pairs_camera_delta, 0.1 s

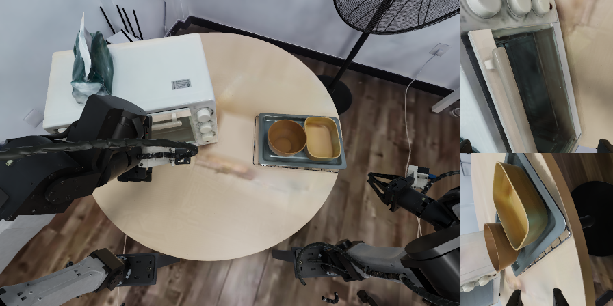R 432 78 642, -44 -44 79, 34 73 60, 25. L -185 -22 479, 4 -23 97, -9 97 23, 93. Camera 722, 1 -40 -91

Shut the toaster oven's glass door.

R: position x=-43 y=-7 z=+7 rotation rx=-3.8 ry=+2.6 rz=-11.1 grip=-23 | L: grip=+1
